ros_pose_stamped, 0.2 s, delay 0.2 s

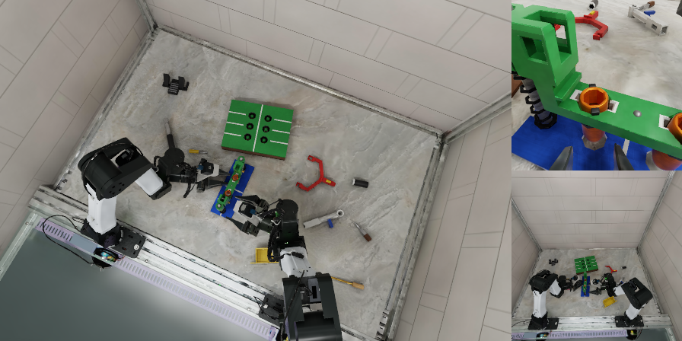R 221 -20 101, 1 96 -27, -100 1 -1, 63. L 306 53 30, 35 -90 -28, -93 -36 0, 29. Camera 128 -128 1012, 24 10 -97, 40 -92 0
right_pose: {position: {x: 0.2212, y: -0.0201, z: 0.1013}, orientation: {x: -0.564, y: 0.564, z: 0.423, w: 0.430}}
right_gripper: {position: 0.0634}
left_pose: {position: {x: 0.3060, y: 0.0532, z: 0.0297}, orientation: {x: 0.659, y: -0.452, z: 0.495, w: 0.340}}
left_gripper: {position: 0.0292}

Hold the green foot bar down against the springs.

right_pose: {position: {x: 0.2244, y: 0.0100, z: 0.0937}, orientation: {x: -0.561, y: 0.568, z: 0.416, w: 0.435}}
right_gripper: {position: 0.0635}
left_pose: {position: {x: 0.3061, y: 0.0532, z: 0.0299}, orientation: {x: 0.659, y: -0.452, z: 0.496, w: 0.340}}
left_gripper: {position: 0.0287}
